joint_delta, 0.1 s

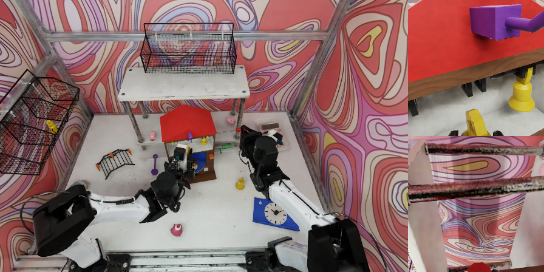R joints 16 70 38 23 4 90, 399 -212 263, 97 18 -13, -13 -3 -99, 14. L joints -58 93 41 54 -43 5, 323 1 234, 97 -25 1, -25 -97 -7, 22. Camera -123 -58 873, 63 -1 -78, -2 -100 -1

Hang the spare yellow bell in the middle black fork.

R500500500500500500497 L510527530502506505489
